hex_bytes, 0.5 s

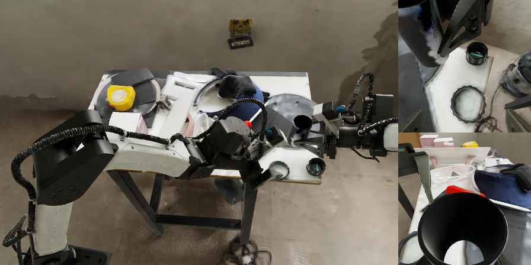R 213 633 423, -91 27 30, 31 -1 95, 49. L 129 641 353, 82 54 20, 24 1 -97, 85. Camera 710, -7 82 57, 100 9 0

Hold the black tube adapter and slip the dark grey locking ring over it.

8018047FF80080080096E7B081F8E78128027F9265
